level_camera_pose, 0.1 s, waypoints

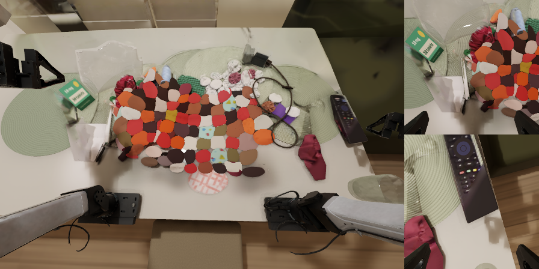R 549 422 159, 9 94 33, 95 1 -30, 94. L -358 251 226, 0 89 46, 100 2 -3, 95. Camera 559, -1 94 35, 100 1 0
R637605290509594533595501470094 L410563306500589546600502497095

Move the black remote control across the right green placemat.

R639611302506594534598500481095
